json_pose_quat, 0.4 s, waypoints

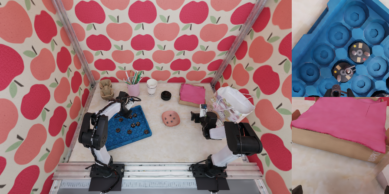R 381 -326 59, 90 -2 -43, 0 -100 6, 93. L 359 211 57, 27 -17 -95, -52 -85 1, 17. Camera -128 80 875, 63 0 -78, 0 -100 0
{"right": {"position": [0.381, -0.326, 0.059], "rotation": [0.024, 0.846, 0.017, 0.533], "gripper": 0.093}, "left": {"position": [0.359, 0.211, 0.057], "rotation": [0.048, 0.950, -0.267, 0.154], "gripper": 0.017}}

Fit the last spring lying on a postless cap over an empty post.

{"right": {"rotation": [0.024, 0.845, 0.017, 0.533]}, "left": {"position": [0.361, 0.210, 0.055], "rotation": [0.042, 0.952, -0.259, 0.157], "gripper": 0.002}}
